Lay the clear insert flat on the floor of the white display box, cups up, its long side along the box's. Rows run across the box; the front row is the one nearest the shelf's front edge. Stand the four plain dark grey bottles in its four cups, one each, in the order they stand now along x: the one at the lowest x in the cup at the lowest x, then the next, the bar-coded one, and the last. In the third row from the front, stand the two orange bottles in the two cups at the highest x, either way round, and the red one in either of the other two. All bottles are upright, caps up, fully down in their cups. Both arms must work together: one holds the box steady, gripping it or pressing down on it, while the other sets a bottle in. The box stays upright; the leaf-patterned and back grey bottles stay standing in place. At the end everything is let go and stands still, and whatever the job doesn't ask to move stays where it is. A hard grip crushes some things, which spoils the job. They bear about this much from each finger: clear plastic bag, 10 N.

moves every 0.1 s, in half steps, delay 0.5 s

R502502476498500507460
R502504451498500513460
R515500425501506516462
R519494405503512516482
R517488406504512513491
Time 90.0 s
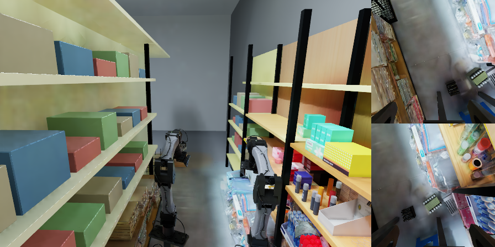C512 R598634514517588545593500463092 L494636556516590541593501462092

R517492408506516511500
R520500409506520511500
R516502423503518509500
R514498423506522506500
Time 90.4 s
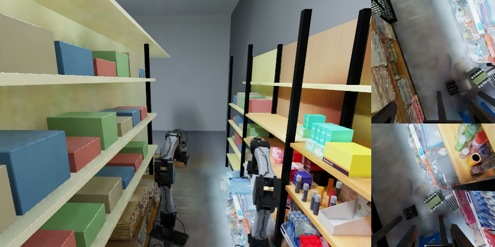C512 R603634507516588545590506457036 L494636556516590541593501462092

R517498425508526504500
R507502441505518503500
R506498443504520501500
R508498442506522500500
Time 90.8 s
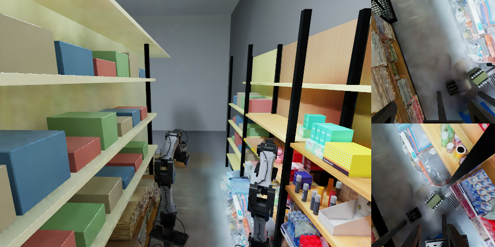C512 R610632493521586547581512443036 L494636556516590541593501462092

R517500433506534500500
R517498431508536497500
R510496437507532496500
R512498441507534496500
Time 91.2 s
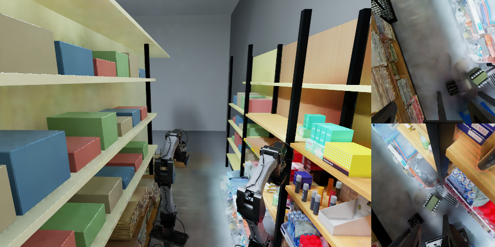C512 R614631484529583547572514432036 L494636556516590541593501462092

R509498446505532496500
R510498448505532496500
R510496448506532494500
R512496447506534494500
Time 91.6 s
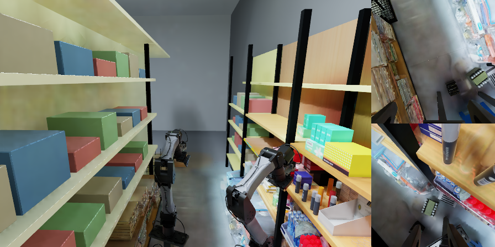C512 R620630472543581541552515416036 L494636556516590541593501462092

R512494449508532491500
R514490453507530489500
R516488452508530487500
R519486451508530485500
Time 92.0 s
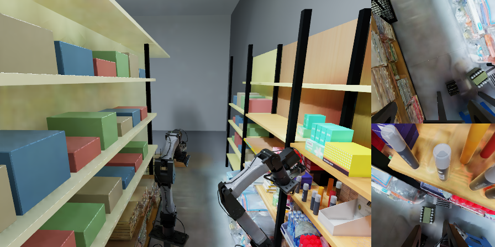C512 R624629462555578530529516406036 L494636556516590541593501462092

R524482446508530480500
R529478444507528478500
R532476439509526476500
R537474435510522473500
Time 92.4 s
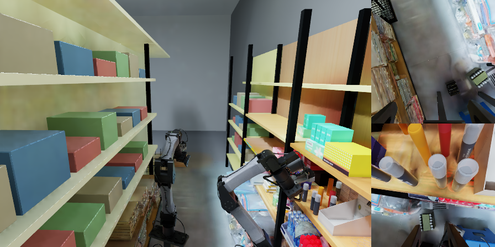C512 R627629451562576517505518402036 L494636556516590541593501462092

R533480455507510478500
R535480454509504476500
R535478448507502472500
R532478439507506472500
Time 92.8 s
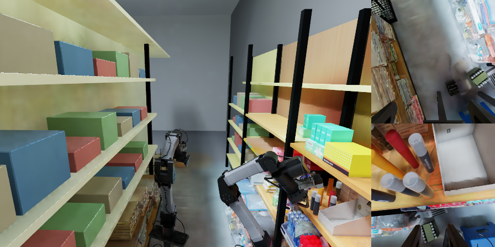C512 R630628440569572503481522404036 L494636556516590541593501462092

R537480435505498471500
R539482434502492468500
R538482424499490466500
R530482450497488472500
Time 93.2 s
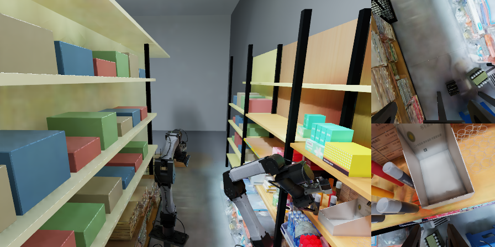C512 R633627429575566497470530409036 L494636556516590541593501462092

R533486453490482476500
R536494450484478478500
R537498441480476479500
R536512437473476488500
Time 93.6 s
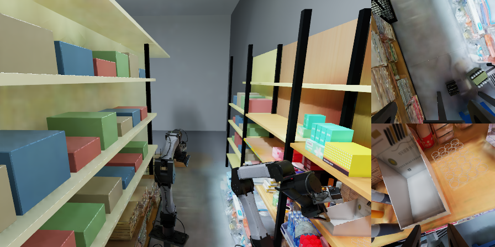C512 R637627416581559496468538413036 L494636556516590541593501462092

R533516447468476494500
R528512463467478496500
R526508472466478499500
R526508476466480501500
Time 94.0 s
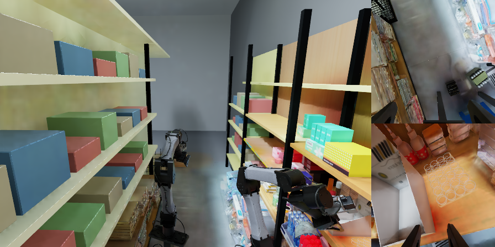C512 R641629406584553499476538411036 L494636556516590541593501462092

R526508478467480503500
R518502485475486502500
R517496488477486501500
R518492492477486499500
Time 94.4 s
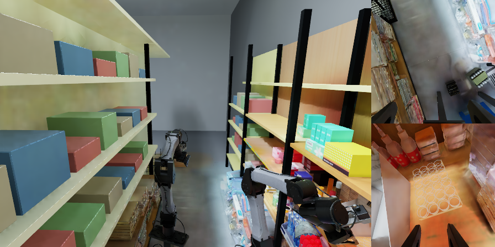C512 R645633398585553500483526405036 L494636556516590541593501462092

R523490492475486500500
R521486493477486499500
R521482493478486499500
R523478492480488498500
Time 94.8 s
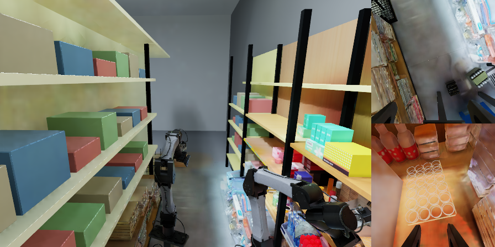C512 R648635395583555500489517402036 L494636556516590541593501462092

R520478495482490498500
R515478499486492496500
R510478499488494496500
R508478497490496495500
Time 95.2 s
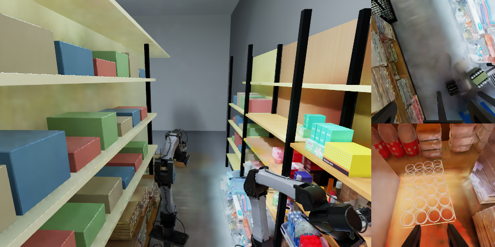C512 R650637394582557501494510401036 L494636556516590541593501462092

R508478497490496495500
R508478499492496494500
R506482500492496496500
R504488501
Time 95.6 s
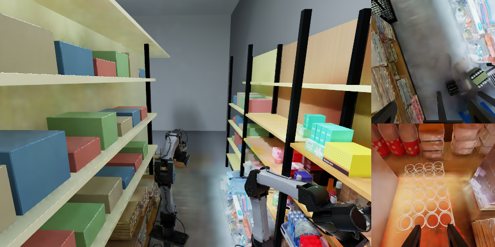C512 R651637394582558501497506400036 L494636556516590541593501462092

R503494501
hold
hold
hold
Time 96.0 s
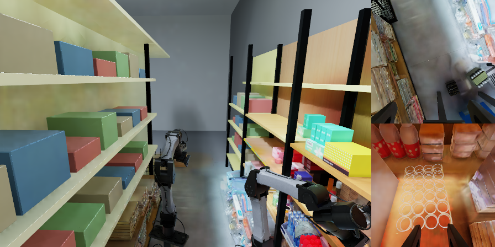C512 R652635393582557500498503400036 L494636556516590541593501462092

hold
hold
R514510504502496499500
R526518508503494501500
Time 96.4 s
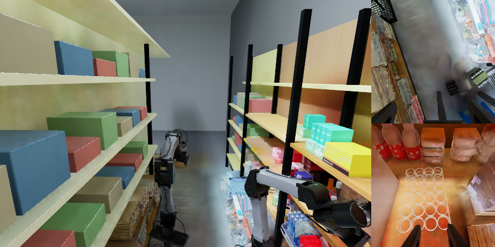C512 R652634393583556500499502400036 L494636556516590541593501462092

R535526509501494504500
R532532506504496505500
R519532500504502505500
R513536496506506506500
R511538494507506508500
R511538496508506510500
R507536496507506508500
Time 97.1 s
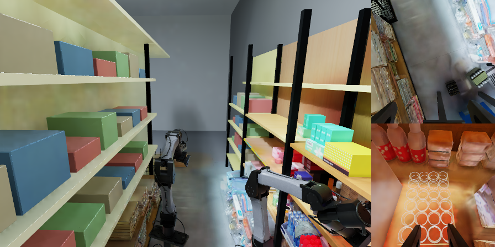C512 R657635396583556504506499400036 L494636556516590541593501462092

R507534496507508508500
R507534496507508508500
R509536497508506510500
R505538496508506510500
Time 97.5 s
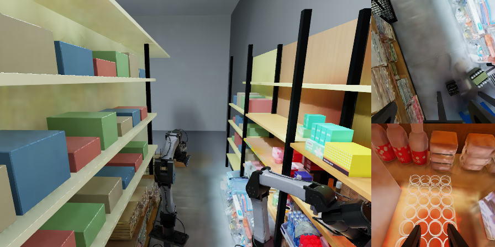C512 R660636396582556505507499400036 L494636556516590541593501462092

R500534494510508509500
R496528495507508508500
R497526497506508506500
R497526497506506506500
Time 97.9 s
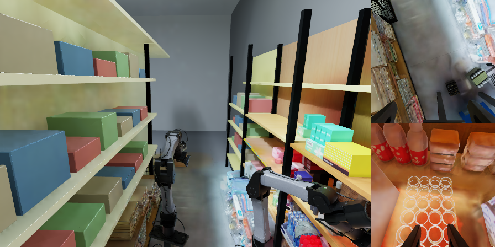C512 R662637396582557504507498400036 L494636556516590541593501462092

R497524497508506506500
R495522497506506504500
R496514499505504503500
R497508499
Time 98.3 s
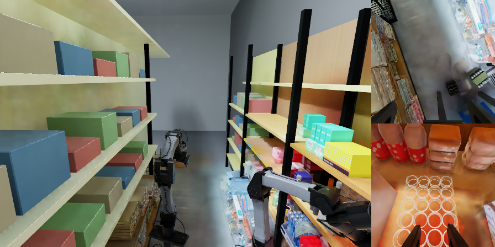C512 R663638395581559504506499400036 L494636556516590541593501462092

hold
hold
hold
hold
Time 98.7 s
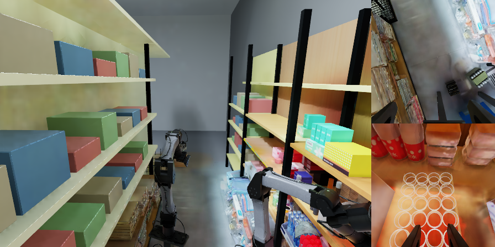C512 R663641395580560504504502400036 L494636556516590541593501462092

R498502501500500500487
R498502501500500500487
R499500503500500500494
R497502503
R497502503
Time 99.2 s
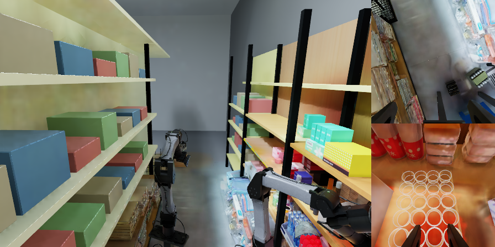C512 R663641395580560504503502400036 L494636556516590541593500462092

hold
R497502503
R497502503
R497500503
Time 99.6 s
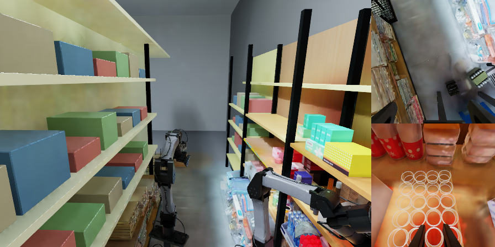C512 R663641395580560504503502400024 L494636556516590541593500462092

R499500504
R499500504
R497502503
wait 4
R497488497501504496500
R496474493499508490500
R480458492492512484500
R466442486483518476500
R456424483476514468500
R458410481469508460500
R461406484478502455500
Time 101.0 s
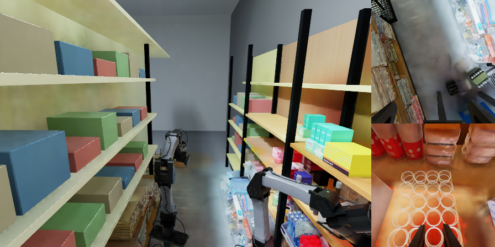C512 R662641396580560504503502400024 L494636556516590541593500462092

R462412494490498451500
R464416500497496454500
R462420506502496457500
R476428510499496465500
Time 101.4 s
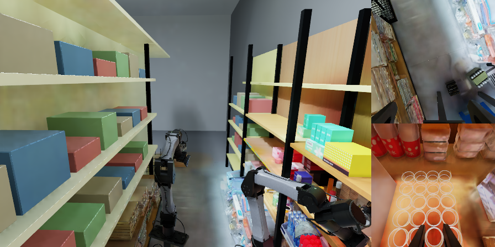C512 R654637395584554493493498400024 L494636556516590541593500462092

R486442513495494472500
R494450515491494480500
R494454506490496482500
R497460503489498487500
